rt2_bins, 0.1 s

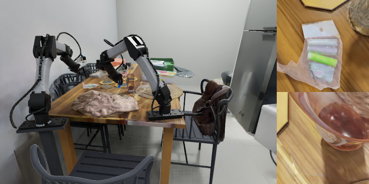R 376 -87 83, 41 -43 -81, -82 -57 -11, 16. L 523 207 126, 36 -48 -80, -79 -62 1, 93. Camera -727 -57 451, 92 -14 -37, -15 -99 0

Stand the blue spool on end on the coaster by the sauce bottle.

0 139 129 127 119 123 134 220 128 128 128 128 128 128 0
